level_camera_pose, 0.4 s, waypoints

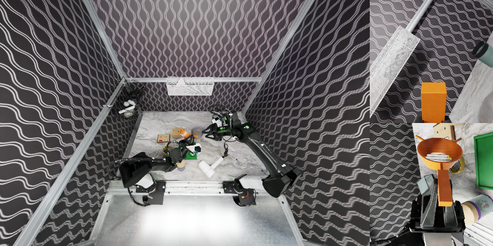R 126 585 378, -81 56 19, 54 83 -16, 45. L 48 658 401, 55 -13 83, 50 84 -20, 16. Camera 887, -1 78 63, 100 1 0
R531646345419556519554583484045 L512664350555487583550584480016

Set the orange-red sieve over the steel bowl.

R531647345420556519554583484045 L510661349554482582553583484009
